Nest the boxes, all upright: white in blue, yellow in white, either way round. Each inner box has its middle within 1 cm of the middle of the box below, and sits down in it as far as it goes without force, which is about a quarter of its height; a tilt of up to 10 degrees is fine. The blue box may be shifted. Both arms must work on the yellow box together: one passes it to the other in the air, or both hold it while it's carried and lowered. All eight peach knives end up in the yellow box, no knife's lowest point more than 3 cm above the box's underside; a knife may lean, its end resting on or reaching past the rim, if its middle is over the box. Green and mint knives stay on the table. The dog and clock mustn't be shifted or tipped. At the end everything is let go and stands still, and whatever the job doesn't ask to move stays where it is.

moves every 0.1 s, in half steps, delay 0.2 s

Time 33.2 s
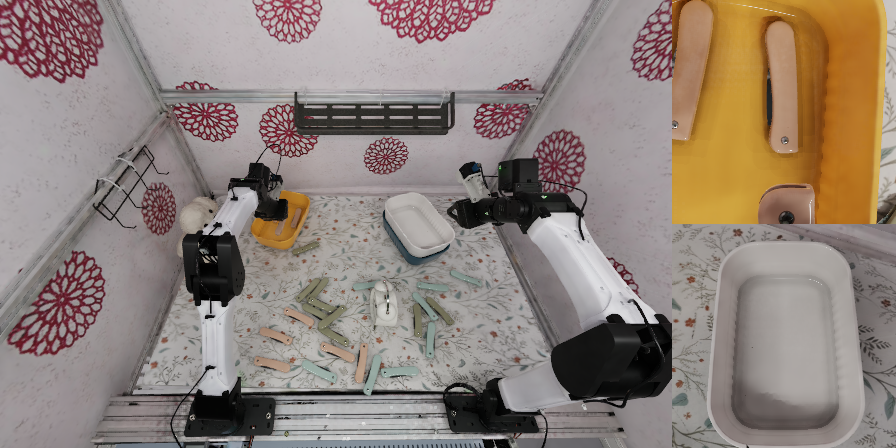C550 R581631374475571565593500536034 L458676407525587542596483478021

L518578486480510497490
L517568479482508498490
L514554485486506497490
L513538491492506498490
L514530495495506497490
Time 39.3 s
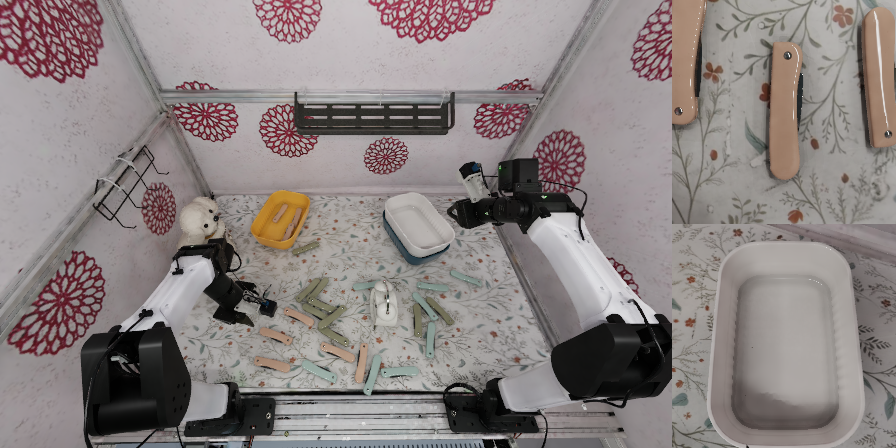C550 R581631374475571565593500536034 L448675316533594488468499405032

hold
hold
L506528520510498500514
L510556537518496500514
L518584527514498501508
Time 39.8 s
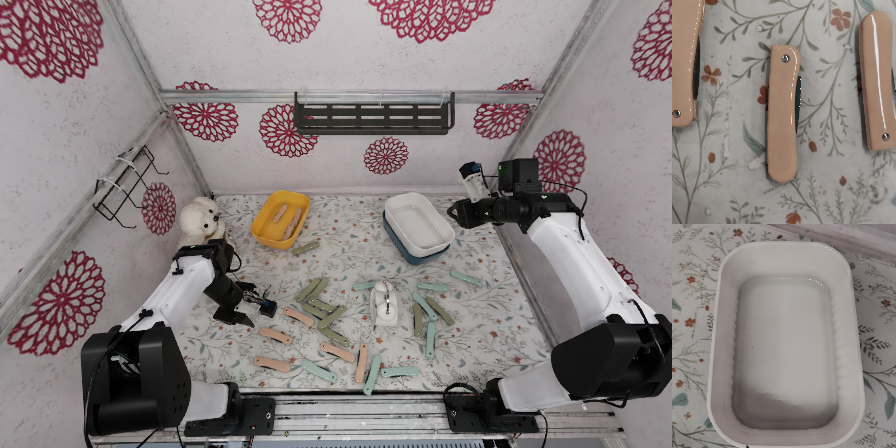C550 R581631374475571565593500536034 L449675316533594488468499405035

L522596518510498500500
L523588506502500500500
L518578500500500500500
L512552509502498500500
L508536510
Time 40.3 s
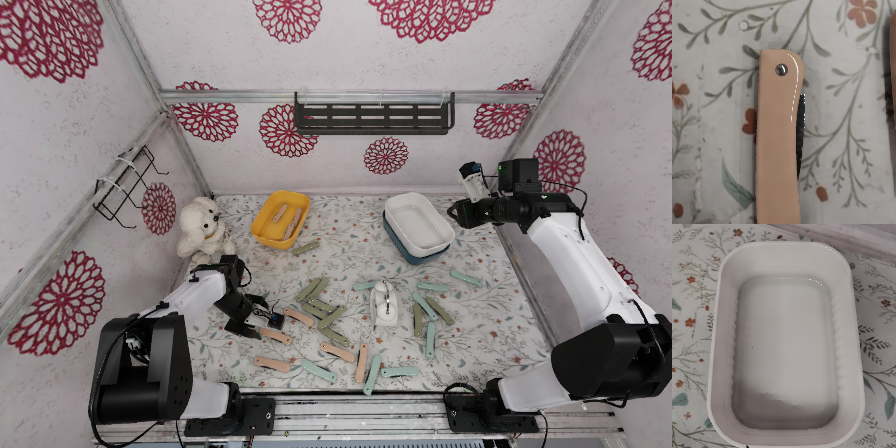C550 R581631374475571565593500536034 L452691314533593488467499406045

L505520514
L504512511
L504510507
L505508505
L503508503
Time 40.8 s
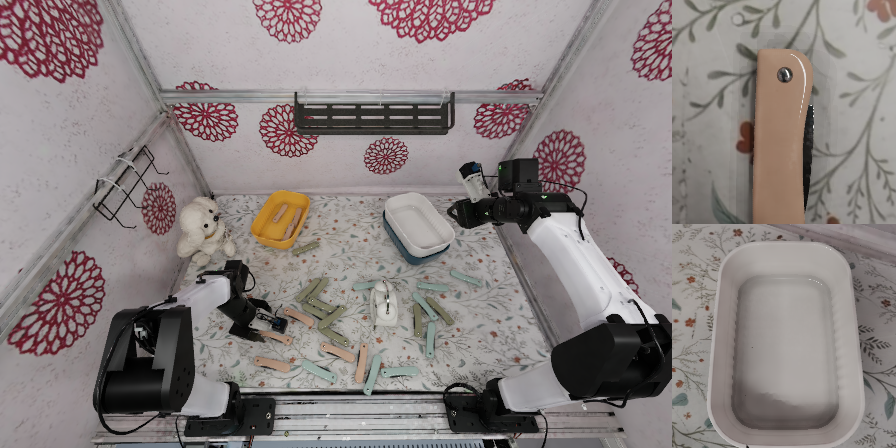C550 R581631374475571565593500536034 L452695314533594489467500406045

L503508503
L503508503
L502506500
hold
hold
